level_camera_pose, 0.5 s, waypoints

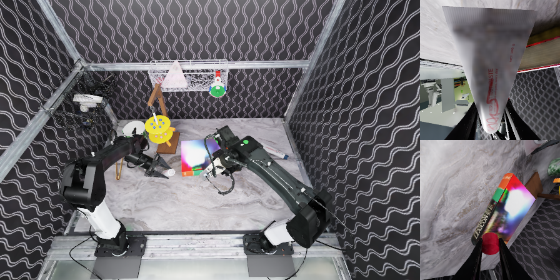R 33 657 388, -29 91 29, -54 -41 73, 27. L -200 731 396, 82 54 -19, 31 -15 94, 37. Camera 867, -1 78 63, 100 1 0
R508664347471591529446459573027 L450683349582554481531485594037

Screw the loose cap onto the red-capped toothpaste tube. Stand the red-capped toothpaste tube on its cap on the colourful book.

R493657344463587533429451550000 L452679349586548481528486595000
